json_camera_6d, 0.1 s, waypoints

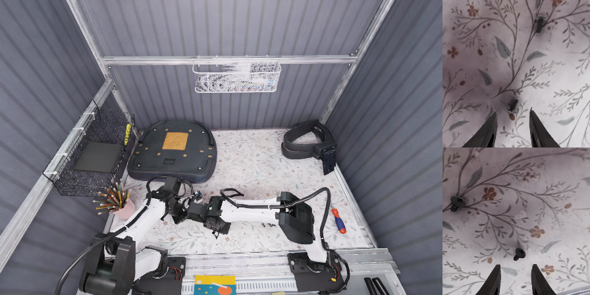R -10 335 820, 6 51 86, 95 24 -21, 33. L -156 294 855, 28 48 83, 53 65 -55, 33. Camera 881, -1 -64 -77
{"right": {"position": [-0.010, 0.335, 0.820], "rotation": [0.313, -0.826, 0.470, 0.948, 0.243, -0.205], "gripper": 0.033}, "left": {"position": [-0.156, 0.294, 0.855], "rotation": [0.803, -0.592, 0.069, 0.526, 0.649, -0.550], "gripper": 0.033}}

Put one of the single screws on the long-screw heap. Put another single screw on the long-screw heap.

{"right": {"position": [-0.007, 0.344, 0.829], "rotation": [0.307, -0.823, 0.478, 0.950, 0.236, -0.205], "gripper": 0.033}, "left": {"position": [-0.155, 0.297, 0.864], "rotation": [0.803, -0.592, 0.073, 0.528, 0.648, -0.549], "gripper": 0.034}}
